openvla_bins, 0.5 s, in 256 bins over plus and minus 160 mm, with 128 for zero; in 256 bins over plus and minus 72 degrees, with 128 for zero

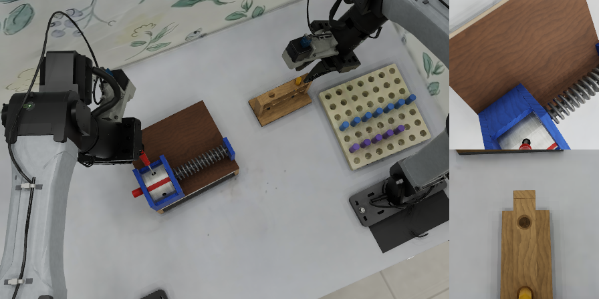R 155 -149 827, -52 47 71, -45 -86 24, 27. L -149 -1 736, 36 15 92, 93 -5 -35, 7. Camera 899, 0 -23 -97

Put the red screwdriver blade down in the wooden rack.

140 85 127 119 125 145 85 125 116 117 129 128 128 0
